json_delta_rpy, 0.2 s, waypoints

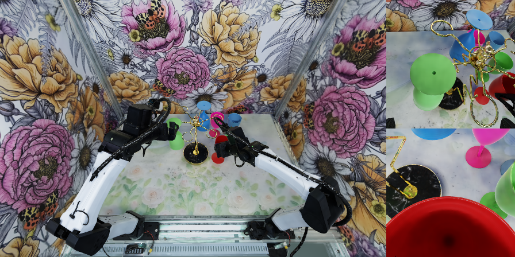R 344 -104 184, 62 25 -74, 35 -94 -3, 80. L 310 157 375, 73 -37 -58, -29 -93 24, 93. Camera -128 50 878, 65 0 -76, 0 -100 0

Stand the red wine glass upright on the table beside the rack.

{"right": {"position": {"x": -5.6, "y": 0.1, "z": -27.3}, "rotation": {"roll": -2.9, "pitch": 2.2, "yaw": 0.0}, "grip": 0.42}, "left": {"position": {"x": 8.0, "y": 3.5, "z": -2.3}, "rotation": {"roll": 6.2, "pitch": 0.1, "yaw": -4.1}, "grip": 1.00}}
